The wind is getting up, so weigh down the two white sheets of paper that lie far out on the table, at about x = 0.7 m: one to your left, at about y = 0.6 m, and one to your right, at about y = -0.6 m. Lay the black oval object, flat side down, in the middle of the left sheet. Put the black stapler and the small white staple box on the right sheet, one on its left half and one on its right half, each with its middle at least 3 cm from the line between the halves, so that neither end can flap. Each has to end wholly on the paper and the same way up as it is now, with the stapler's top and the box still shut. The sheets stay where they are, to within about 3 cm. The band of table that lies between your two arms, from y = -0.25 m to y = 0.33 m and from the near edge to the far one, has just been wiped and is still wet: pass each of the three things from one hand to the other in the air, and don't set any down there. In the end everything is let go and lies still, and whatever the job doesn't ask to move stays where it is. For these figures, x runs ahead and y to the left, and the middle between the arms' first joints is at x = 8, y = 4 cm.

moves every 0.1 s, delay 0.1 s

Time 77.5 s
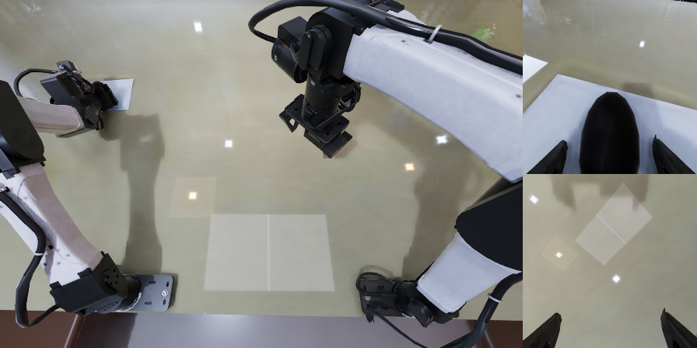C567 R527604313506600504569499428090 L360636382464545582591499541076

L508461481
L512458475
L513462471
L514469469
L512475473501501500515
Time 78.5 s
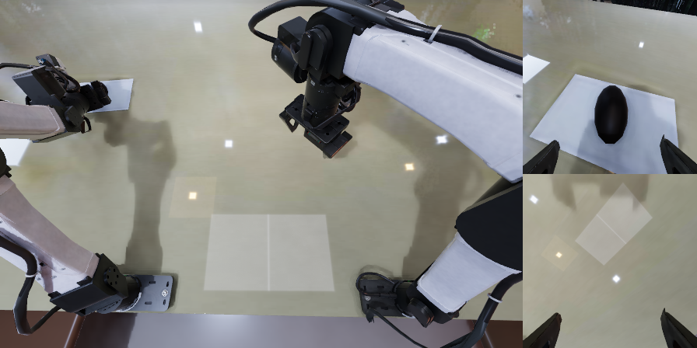C567 R527604313506600504569499428090 L365622370464545582591499541091

L505491494
L505491494
L503491496
L502495497
L502500498
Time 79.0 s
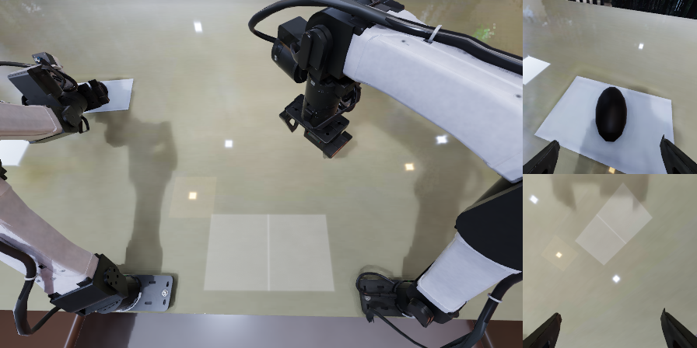C567 R527604313506600504569499428090 L365620369463544582591499541091

L502503499
L501503499
hold
hold
hold
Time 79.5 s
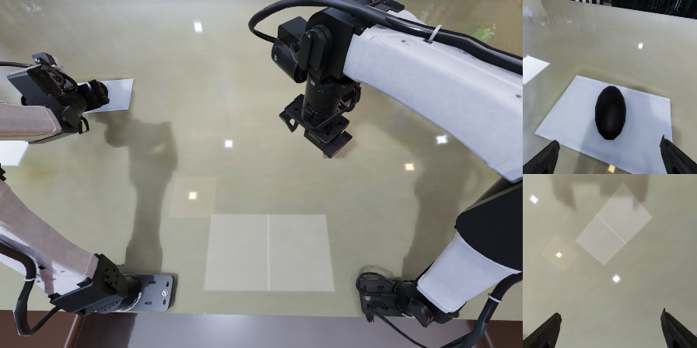C567 R527604313506600504569499428091 L366620369464544582591499541091

hold
hold
hold
hold
hold
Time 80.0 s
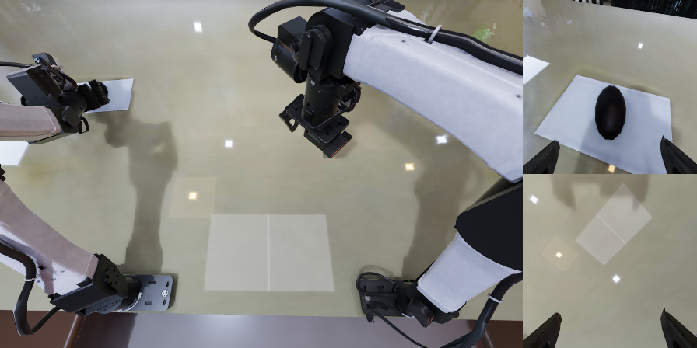C567 R527604313506600504569499428091 L366620369464544582591499541091

hold
hold
hold
hold
hold
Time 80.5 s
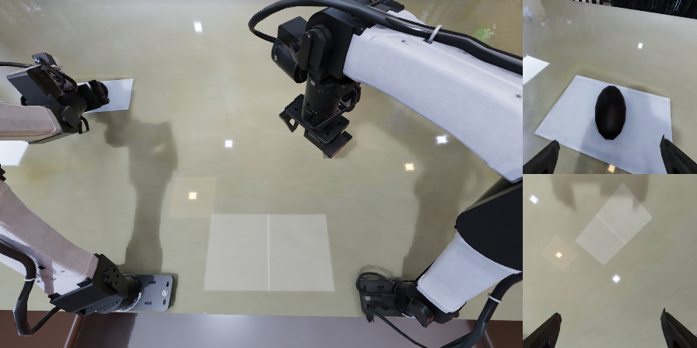C567 R527604313506600504569499428091 L366620369464544582591499541091

hold
hold
hold
hold
hold
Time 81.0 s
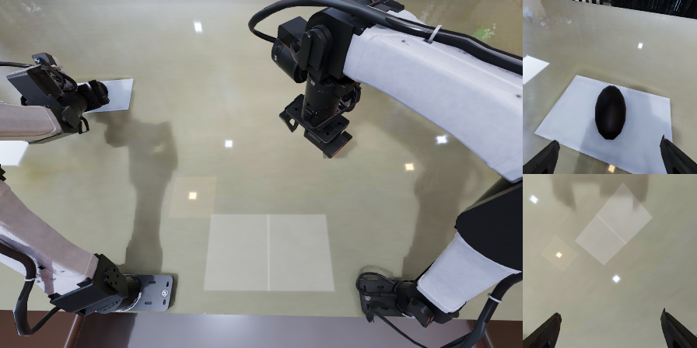C567 R527604313506600504569499428091 L366620369464544582591499541091

done
